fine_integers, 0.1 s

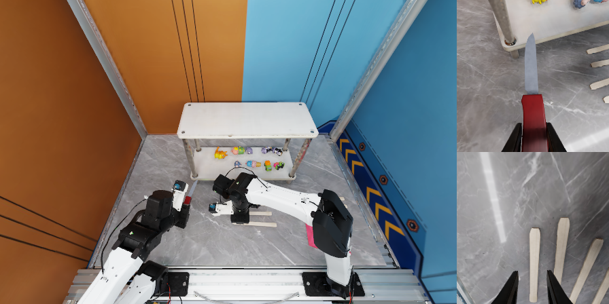R 212 18 69, -2 0 -100, 100 -5 -2, 31. L 230 227 141, 66 -23 -71, -32 -95 0, 26. Camera -53 58 797, 64 0 -77, 0 -100 -1
21234,1807,6924,-22627,-21614,200,3064,23002,22687,14095,27585,-4571,11291,2557

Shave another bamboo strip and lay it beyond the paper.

21410,2202,6068,-22873,-21540,252,3146,22999,22690,14098,27586,-4572,11289,0
